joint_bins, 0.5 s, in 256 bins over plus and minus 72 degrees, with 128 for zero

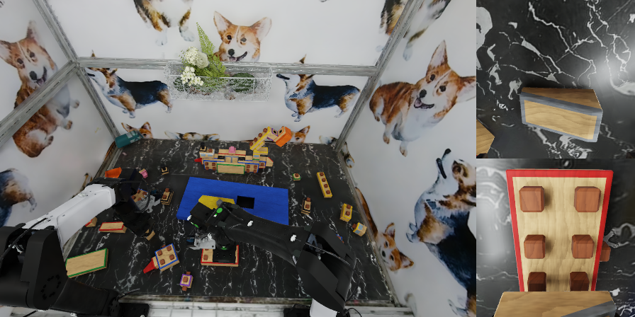R joints 57 105 78 -63 0 -31, 179 -21 75, 0 -1 -100, 100 0 0, 63. L joints -3 90 59 -59 0 28, 257 290 68, 0 0 -100, -51 -86 0, 85. Camera -49 -51 803, 65 0 -76, 2 -100 2

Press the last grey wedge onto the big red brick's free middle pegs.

128 129 125 132 128 128 60 128 131 120 139 128 132 237
